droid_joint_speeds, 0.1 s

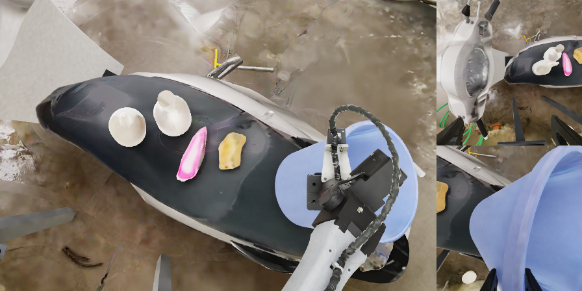R joints -18 114 92 -47 4 -46, 437 -387 1106, 32 -17 -93, 40 -86 30, 30. L joints 12 77 99 -84 6 12, 275 271 1321, 48 -1 -87, -3 -100 -1, 93. Camera 280 -104 1853, 16 -6 -99, 44 -89 13

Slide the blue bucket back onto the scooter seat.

[0.09, -0.10, -0.24, 0.12, 0.08, 0.09, 0.68, 0.00, 0.00, 0.00, 0.00, 0.00, 0.00, 0.00]
